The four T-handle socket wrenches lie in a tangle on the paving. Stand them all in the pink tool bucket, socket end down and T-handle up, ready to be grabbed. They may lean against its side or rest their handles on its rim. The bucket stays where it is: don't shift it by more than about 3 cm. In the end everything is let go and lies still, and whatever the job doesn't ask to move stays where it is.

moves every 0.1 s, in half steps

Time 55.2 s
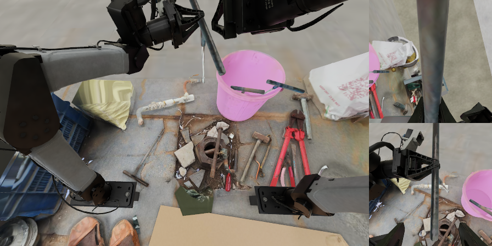C562 R522543332463562569592514537071 L512554363595490529500405468017

R496512512 L499448490515504496490
R488532531501502504500 L499448490515504496490
R481552550501502506500 L499448490515504496490
R477580555 L499448490515504496490
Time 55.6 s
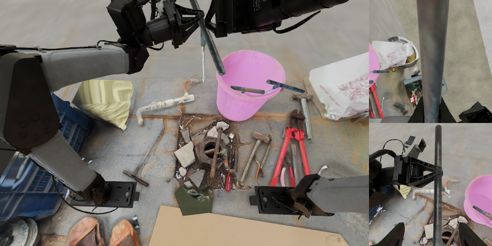C562 R519545337461558571591515538071 L512554363595490529500405468017

R478586562492502499500 L499446490515504496490
R479578554492500497500 L499446490515504496490
R484570544492500497500 L499446490517504494490
R492548527 L500446488517504494490
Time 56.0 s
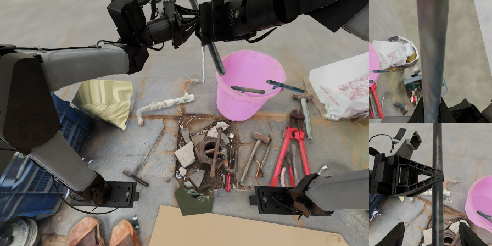C562 R514554345462559571592515537071 L512554363595490529500405468017

R498536518 L499446490517504494490
R503528510 L499448490515504496490
R505526509 L499448490515504496490
R505526507 L499448490515504496490
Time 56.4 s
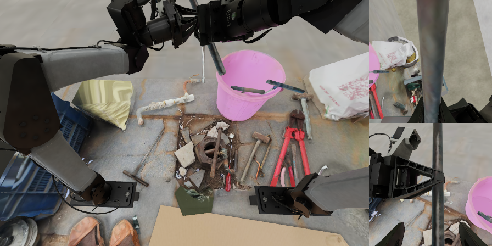C562 R514554346462559571592515537071 L512554363595490529500405468017

R505526507 L499446490517504496490
R505526505 L499446490517504494490
R504522503 L499446490517504494490
R500512502 L499446490517504496490
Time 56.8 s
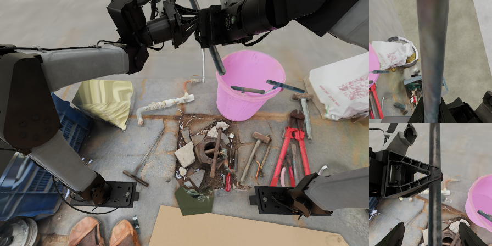C562 R515557347462560570592515536071 L512554363595490529500405468017

R500508502 L499448490515504496490
R500506502 L499448490515504496490
R502506502 L499448490517504496490
R502506502 L499446490517504496490
R502506502 L499446490515504496490
R502506502 L499446490517504494490
R502506502 L499446490517504494490
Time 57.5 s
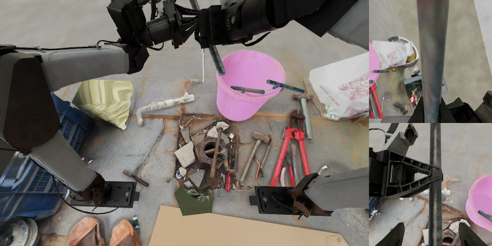C562 R515557347462560570592515536071 L512554363595490529500405468017

R500506500 L500446488517504494490
R500504500 L499448490515504496490
L499448490515504496490
L499448490515504496490
L499448490515504496490
L499448490515504496490
L499446490517504496490
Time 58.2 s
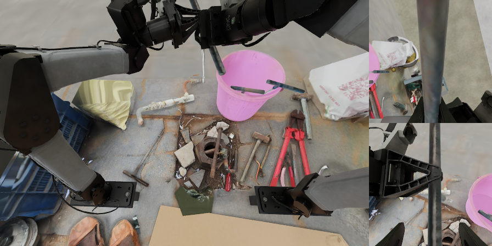C562 R515557347462561570592515536071 L512554363595490529500405468017

L499448490517504496490
L499454490515504496490
L499462490513504496490
L499462490513504496490
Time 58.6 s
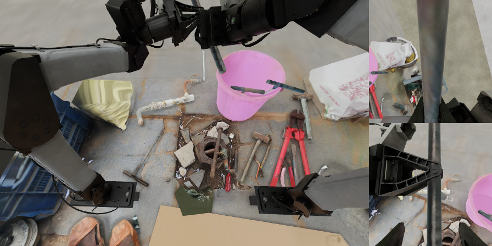C562 R515557347462561570592515536071 L512552363595489528499406466017

L499464490512504498490
L499466490510504497490
L499464492510502497490
L499464492510502497490
L499464492510502497490
L497464492512502498490
L499464492512502498490
L499464492513502496490
L497464492513502496490
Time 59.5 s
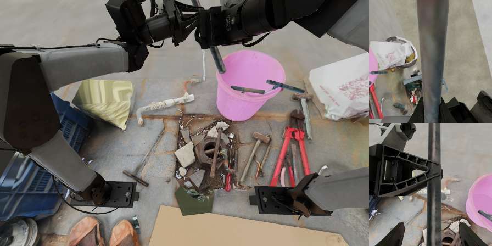C562 R515557347462561570592515536071 L512552363595489528499406466017

L499464492510502497490
L499466492510502497490
L499466492510502497490
L499464490510502497490
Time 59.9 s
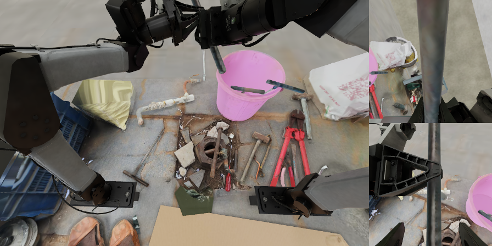C562 R515557347462561570592515536071 L512552363595489528499406466017

L499464490510502497490
L499464490510504497490
L497464490512504498490
L497464492510502497490
L497464492510502497490
L497464492510502497490
L497464492513502496490
L497462492513502496490
L497464492510502497490
L497466492510502497490
L497466492510502497490
L497464492510502497490
L497464492510502497490
L497464492510502497490
L497464492510502497490
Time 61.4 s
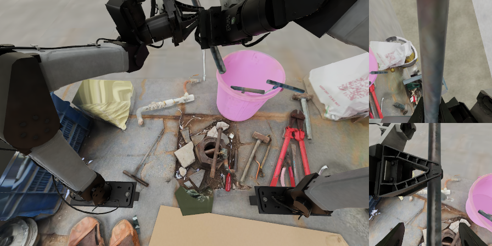C562 R515557347462561570592515536071 L512552362595489528499406466017

R500504500 L497464492510502497490
R500508502 L497466492510502497490
R499514504 L497474494508502497490
R497518506 L497480494506500499490
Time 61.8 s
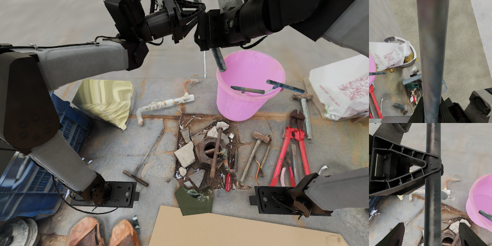C562 R514559347462561570592515536071 L512550362596488527498407464017

R499516504 L497484496506500499490
R499514504 L497482496506500499490
R500506502 L497482496506500499490
L497482496506500499490
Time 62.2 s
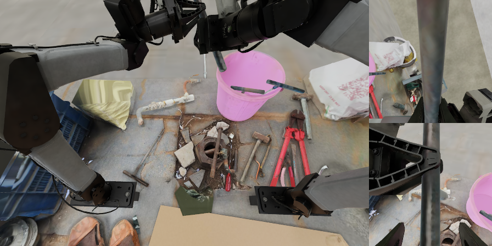C562 R514562348462561570592515536071 L512549362596488526498407464017

L497484496506500499490
L497486496506500499490
L497486496
L497486496
L497486496
L497486496
R500498500500500500460 L496486497
R500498500500500500460 L496488497
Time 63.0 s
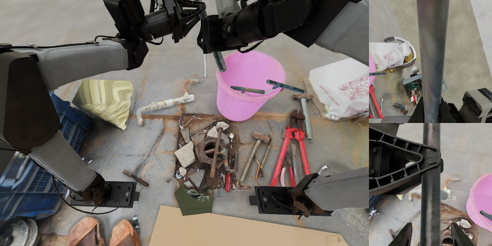C562 R514562348462561570592515536051 L513549362596487526498407464017

R500498500500500500460 L497488496
R500498500500500500468 L496488497
R500498500500500500480 L496488497
R502498500500500500483 L496488497
